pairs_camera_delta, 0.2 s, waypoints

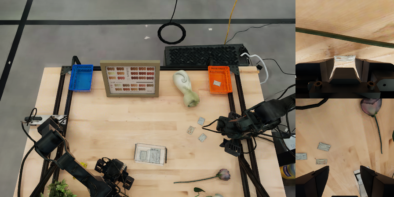R 313 171 884, -30 51 80, -31 74 -59, 49. L -125 315 995, 31 -21 93, -88 -44 19, 39. Camera 1047, -1 -40 -91

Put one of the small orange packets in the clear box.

R: position x=+0 y=+0 z=+0 rotation rx=+0.1 ry=+0.0 rz=+0.0 grip=-1 | L: rotation rx=+0.1 ry=+0.1 rz=+0.0 grip=-39
